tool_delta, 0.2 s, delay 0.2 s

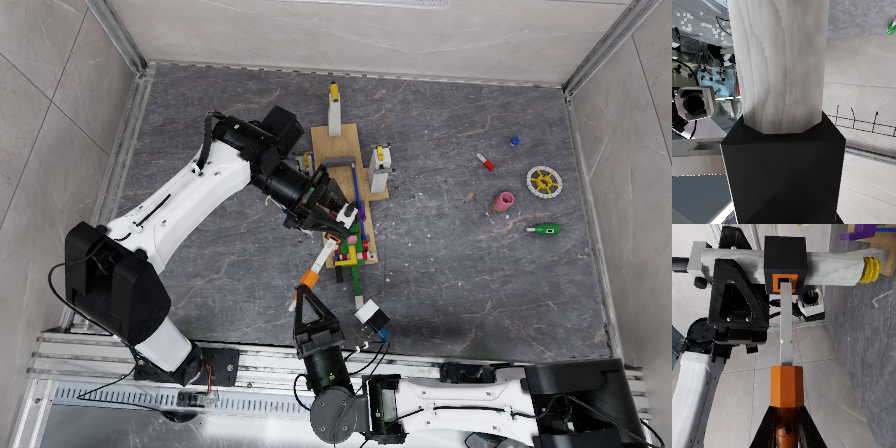R -42 603 99, -32 3 95, -12 99 -7, 15. L 28 574 210, 85 23 -48, 47 10 88, 28. Camera 829, 1 94 34, 100 -1 0

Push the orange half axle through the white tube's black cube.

R505500505501500500485 L500500500500500500486
